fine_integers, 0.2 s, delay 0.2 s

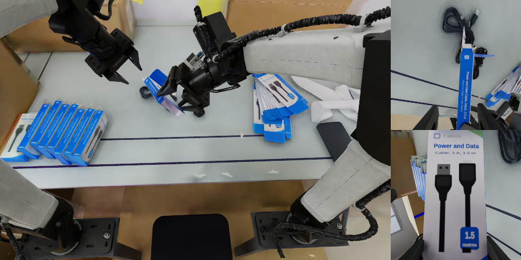R 292 34 137, 5 75 -66, -7 -66 -75, 62. L 343 128 182, 20 -35 -92, 58 -71 40, 43. Camera -75 -8 554, 55 -4 -83, -4 -100 2
29236,3378,13720,-22887,1036,-188,6196,34291,12803,18203,25818,9031,1108,4308

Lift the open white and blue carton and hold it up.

29695,5515,14418,-21253,-12,430,5902,34302,12807,18211,25817,9031,1114,4244
